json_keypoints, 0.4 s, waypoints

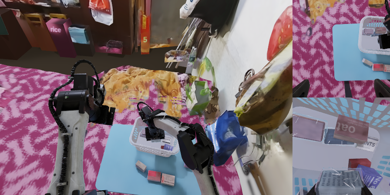R 372 25 105, 14 -12 -98, 16 -98 14, 51. L 277 269 403, 44 -2 -90, -3 -100 1, 94. Camera -81 64 934, 68 4 -73, 10 -99 3
{"right": {"points": [355.2, 39.4, 222.5, 366.2, 59.9, 99.4, 377.8, -9.9, 109.6]}, "left": {"points": [224.0, 271.4, 510.1, 275.8, 212.2, 403.1, 278.9, 325.9, 402.2]}}

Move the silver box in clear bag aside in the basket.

{"right": {"points": [359.3, 56.2, 165.8, 376.3, 68.0, 43.6, 377.4, 7.1, 53.5]}, "left": {"points": [223.9, 271.4, 510.2, 275.6, 212.0, 403.2, 278.9, 326.0, 402.3]}}
